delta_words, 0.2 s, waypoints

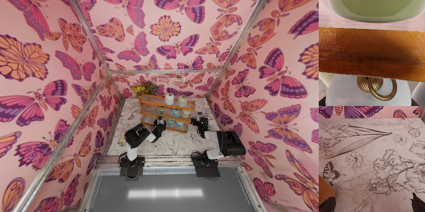R 375 813 493, 6 44 90, 100 -2 -6, 94. L 4 817 472, 12 29 95, 99 3 -14, 75. Camera 893, -1 77 63, 100 1 0

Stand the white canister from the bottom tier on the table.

R right 0 L up 5 away 1 tipaway 1 tipright 1 close 17
